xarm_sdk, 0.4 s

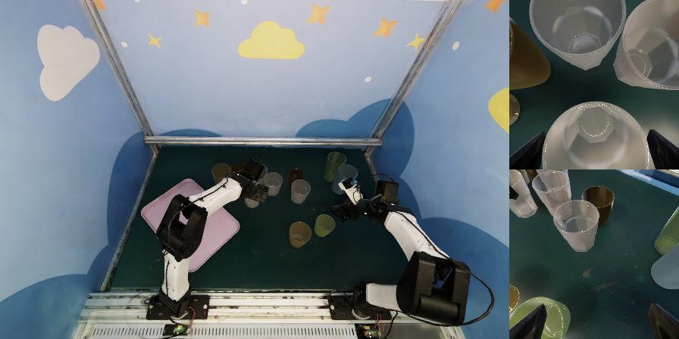R 338 -281 133, 59 48 -65, 64 -77 0, 97. L 416 58 85, 47 -18 -87, -35 -94 0, 98. Camera -115 65 879, 64 -1 -77, 0 -100 2
right.set_servo_cartesian([338.4, -281.3, 132.7, -179.9, -49.6, 39.3])
right.set_gripper_position(844)
left.set_servo_cartesian([416.4, 58.3, 84.6, 179.9, -30.0, -20.5])
left.set_gripper_position(850)

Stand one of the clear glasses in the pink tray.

right.set_servo_cartesian([338.2, -281.3, 132.6, -179.9, -49.6, 39.3])
left.set_servo_cartesian([416.3, 60.3, 81.6, 180.3, -30.0, -20.3])
